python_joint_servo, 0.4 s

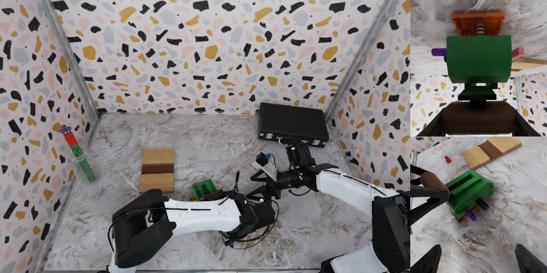R joints 16 86 47 -21 -49 -35, 281 -103 123, 14 81 -57, 91 -33 -25, 87. L joints -71 109 77 -61 -50 88, 239 32 121, 72 27 -64, -35 94 0, 72. Camera -136 88 848, 66 -4 -75, -2 -100 3
right.servo_j([0.273, 1.498, 0.822, -0.371, -0.861, -0.606])
right.gripper.move(0.087)
left.servo_j([-1.246, 1.896, 1.336, -1.057, -0.870, 1.533])
left.gripper.move(0.072)

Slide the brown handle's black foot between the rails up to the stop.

left.servo_j([-1.238, 1.893, 1.308, -1.033, -0.872, 1.549])
left.gripper.move(0.032)
